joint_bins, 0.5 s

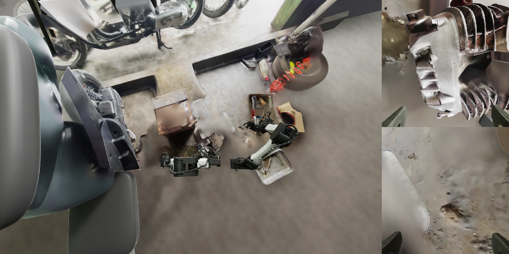R joints -32 135 63 -10 -29 -14, 359 -417 101, 36 34 -87, -18 -89 -43, 93. L joints -86 105 42 -18 -21 -119, 79 8 180, 36 -12 -92, 50 -81 30, 94. Camera 73 141 1244, 22 1 -98, 3 -100 -1

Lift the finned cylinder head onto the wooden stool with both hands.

129 113 96 126 110 143 255 128 128 128 128 128 128 255
